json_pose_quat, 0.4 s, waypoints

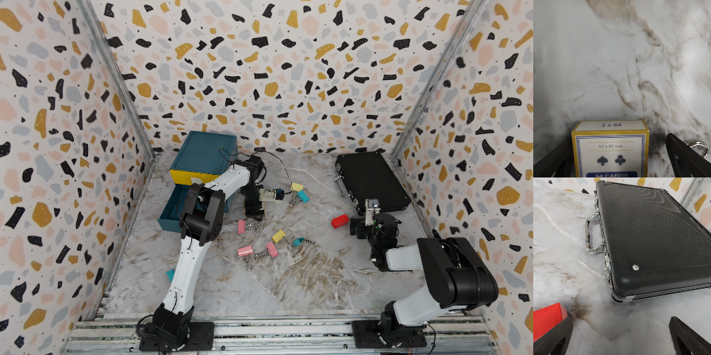R 365 -323 60, 88 -13 -47, -6 -98 17, 89. L 431 73 14, -2 -27 -96, -100 -1 2, 83. Camera -147 76 874, 66 -3 -75, -1 -100 3
{"right": {"position": [0.365, -0.323, 0.060], "rotation": [0.086, 0.856, 0.019, 0.510], "gripper": 0.089}, "left": {"position": [0.431, 0.073, 0.014], "rotation": [0.105, 0.704, -0.697, 0.090], "gripper": 0.083}}

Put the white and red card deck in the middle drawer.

{"left": {"position": [0.426, 0.072, 0.006], "rotation": [0.113, 0.708, -0.692, 0.084], "gripper": 0.018}}
